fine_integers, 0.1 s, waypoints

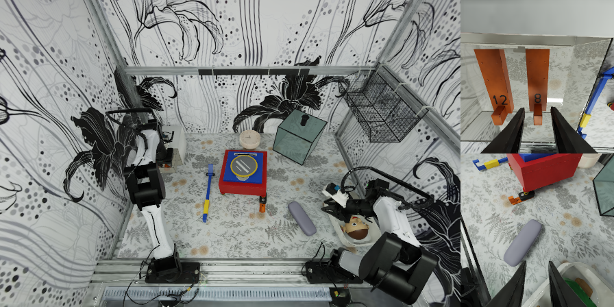R 214 -303 133, 38 56 -74, 83 -56 0, 36. L 426 395 131, 7 1 -100, 6 -100 0, 37. Camera -137 80 901, 63 1 -77, 0 -100 -1
21436,-30293,13322,-23426,-12414,-9085,3603,42642,39459,13111,-31341,-883,-1023,3719

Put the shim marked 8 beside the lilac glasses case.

21403,-30220,13400,-23503,-12343,-9014,3508,42952,39569,13106,-31343,-796,-979,0
